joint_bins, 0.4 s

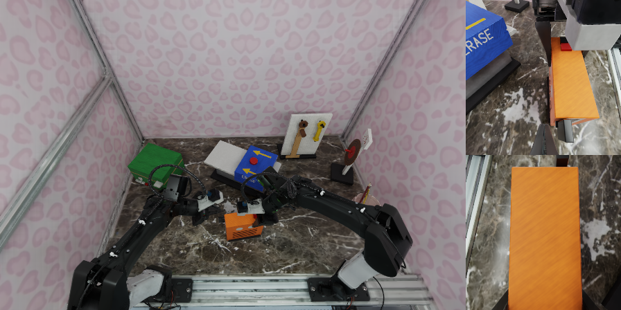R joints 42 92 69 -48 -24 -54, 212 -16 123, -8 50 -87, 99 17 1, 50. L joints -15 67 43 -33 48 52, 227 115 158, 15 -81 -56, -99 -17 -2, 0. Camera -111 64 887, 64 -1 -77, -1 -100 0

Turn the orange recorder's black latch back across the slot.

128 128 128 128 128 128 22 128 128 128 127 128 128 0
